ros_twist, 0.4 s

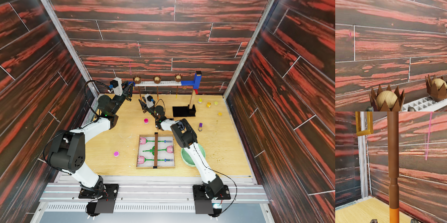R 550 126 170, 65 71 26, 74 -67 -1, 29. L 488 161 363, 84 -44 31, -47 -89 0, 30. Camera -112 -47 859, 63 -2 -78, 0 -100 2

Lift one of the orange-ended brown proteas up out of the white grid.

right_twist: {linear: {x: 0.001, y: 0.000, z: -0.001}, angular: {x: 0.00, y: -0.01, z: 0.00}}
right_gripper: {position: 0.030}
left_twist: {linear: {x: 0.001, y: 0.003, z: 0.001}, angular: {x: -0.01, y: 0.00, z: -0.01}}
left_gripper: {position: 0.030}
